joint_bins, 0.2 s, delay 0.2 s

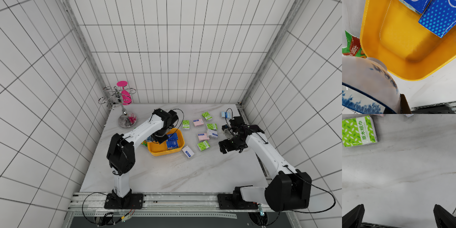R joints 5 76 62 -67 1 -9, 248 -285 141, 16 0 -99, 24 -97 4, 93. L joints -36 109 98 -85 -18 8, 299 147 152, 10 30 -95, -70 -65 -28, 7. Camera -120 48 890, 65 1 -76, 0 -100 -1

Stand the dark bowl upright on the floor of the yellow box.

128 128 128 128 128 128 255 128 136 129 129 130 126 0
